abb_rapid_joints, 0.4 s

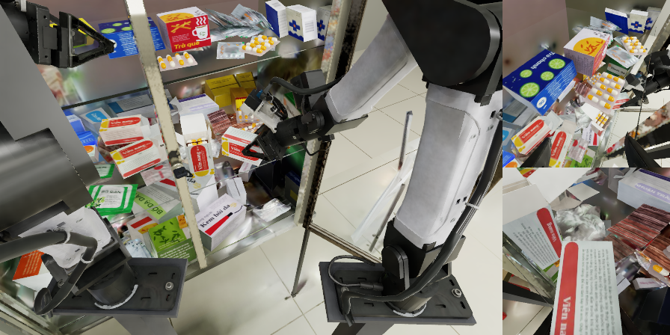R joints 22 103 42 16 -37 -31, 328 17 57, 28 78 -56, 94 -34 -1, 47. L joints 45 62 73 -80 63 65, 233 251 329, 74 -51 -43, -56 -83 3, 65. Camera -186 2 482, 72 2 -70, 2 -100 0
T_ROB_R: MoveAbsJ [22.2,103.5,42.0,15.8,-37.5,-31.1], vmax, fine, tool0;
T_ROB_R: g_MoveTo 46.7;
T_ROB_L: MoveAbsJ [44.5,62.2,73.2,-80.5,62.5,65.1], vmax, fine, tool0;
T_ROB_L: g_MoveTo 65.1;

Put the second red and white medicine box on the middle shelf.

T_ROB_R: MoveAbsJ [22.1,105.8,42.2,15.9,-37.0,-32.0], vmax, fine, tool0;
T_ROB_R: g_MoveTo 44.9;
T_ROB_L: g_MoveTo 65.2;
